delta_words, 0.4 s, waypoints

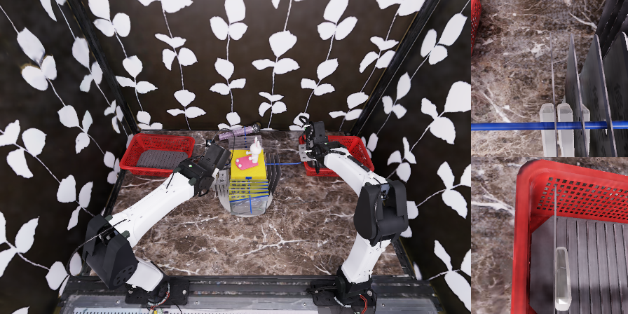R 321 719 618, 23 73 65, 96 -28 -2, 3. L -77 673 476, -1 76 66, 100 1 0, 13. Camera 874, 1 78 63, 100 -1 0

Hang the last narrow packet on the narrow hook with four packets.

R right 4 up 6 ccw 1 tipright 1 close 3 L left 2 up 13 near 2 ccw 1 open 2
